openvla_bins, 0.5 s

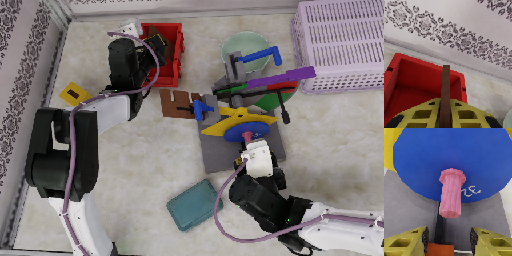R 140 69 818, -8 -58 81, 96 -26 -9, 37. L -97 -229 920, 27 -73 63, 84 -15 -52, 5. Camera 853, -13 -40 -91

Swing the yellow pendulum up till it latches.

130 121 131 128 129 131 105 129 135 141 121 128 129 0
